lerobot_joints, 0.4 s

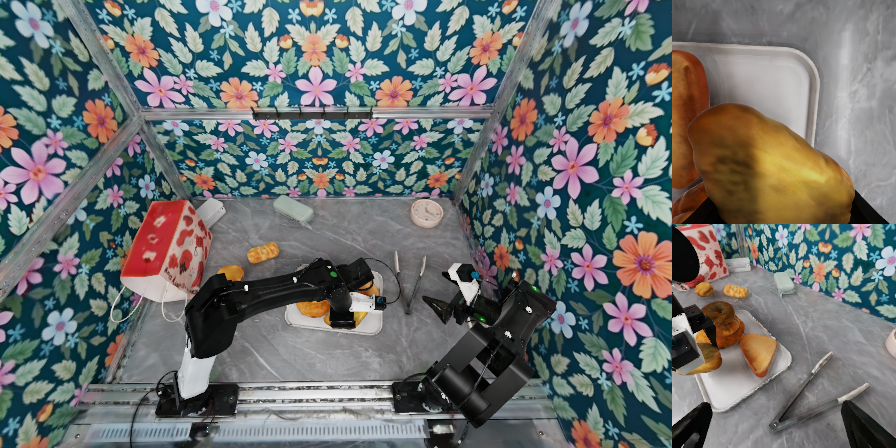R joints -52 72 50 -85 -70 -108, 216 -320 214, 66 67 -35, 71 -71 -1, 92. L joints -61 117 94 -53 6 32, 199 -95 82, 1 -24 -97, -100 8 -3, 71. Camera -115 -55 884, 63 -1 -77, -1 -100 0
{"right_j1.pos": -52.4, "right_j2.pos": 71.9, "right_j3.pos": 49.7, "right_j4.pos": -84.6, "right_j5.pos": -70.1, "right_j6.pos": -108.1, "right_grip.pos": 99, "left_j1.pos": -61.2, "left_j2.pos": 117.4, "left_j3.pos": 93.6, "left_j4.pos": -52.6, "left_j5.pos": 5.9, "left_j6.pos": 32.0, "left_grip.pos": 77}

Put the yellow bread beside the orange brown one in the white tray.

{"right_j1.pos": -52.4, "right_j2.pos": 71.9, "right_j3.pos": 49.7, "right_j4.pos": -84.6, "right_j5.pos": -70.1, "right_j6.pos": -108.1, "right_grip.pos": 100, "left_j1.pos": -58.3, "left_j2.pos": 128.4, "left_j3.pos": 105.7, "left_j4.pos": -55.8, "left_j5.pos": 11.0, "left_j6.pos": 47.6, "left_grip.pos": 71}
